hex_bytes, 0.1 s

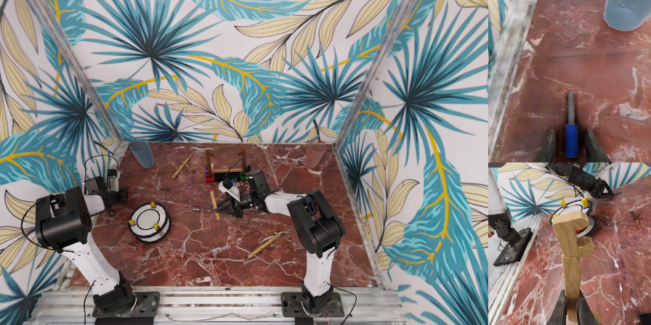R -82 791 408, -94 30 -15, -4 36 93, 11. L -526 896 540, -6 71 70, 100 0 9, 29. Camera 911, 2 78 63, 100 -2 0

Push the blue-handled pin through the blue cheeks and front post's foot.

800800800800800800FFF800800800800800800B85
